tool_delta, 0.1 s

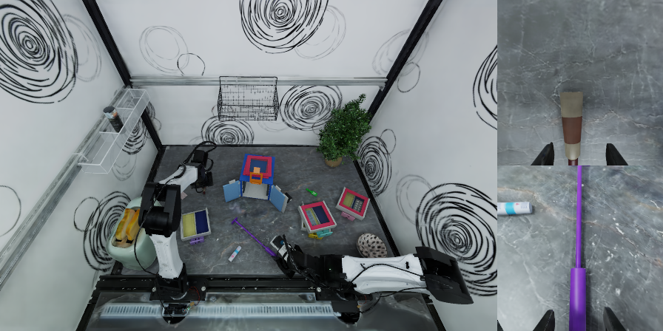R 117 838 239, -55 68 48, 66 0 75, 39. L -218 836 574, -7 94 35, 98 -1 21, 40. Camera 888, 0 77 64, 100 -1 0

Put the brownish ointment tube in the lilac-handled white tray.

R500500500500500500501 L498498499501499500501
